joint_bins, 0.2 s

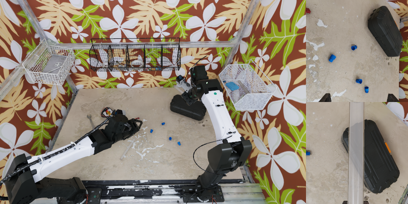R joints 7 95 107 -67 -1 -31, 408 -251 283, 56 9 -83, 54 -80 28, 14. L joints -47 76 54 -13 -9 -66, 289 21 195, 65 -50 -57, 9 -69 71, 54. Camera -124 -64 874, 65 0 -76, -2 -100 -1

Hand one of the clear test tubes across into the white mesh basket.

123 129 133 130 142 124 0 127 125 123 122 127 142 149
